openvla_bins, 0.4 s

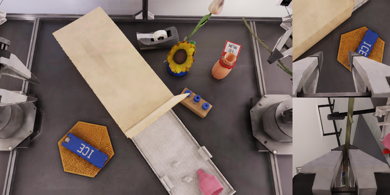R 304 -91 518, -78 63 6, 20 14 97, 0. L -231 -16 455, 57 25 78, -1 96 -30, 32. Camera 773, 1 -30 -95

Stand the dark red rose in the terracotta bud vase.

126 110 131 43 164 130 0 128 128 128 128 128 128 135
